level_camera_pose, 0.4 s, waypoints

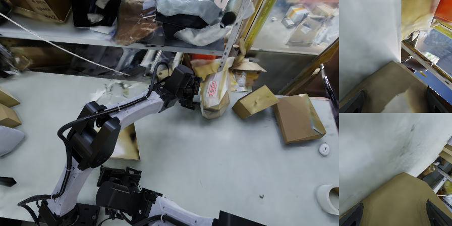R -188 643 79, -54 62 57, -75 -66 -1, 88. L 128 644 391, 68 61 40, 16 -66 74, 87. Camera 700, 0 91 42, 100 0 0
R453661270446562557425434499088 L532661348568561540516434574087

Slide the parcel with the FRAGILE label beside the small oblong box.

R453661270446562557424435499087 L521654344568563539523432570086
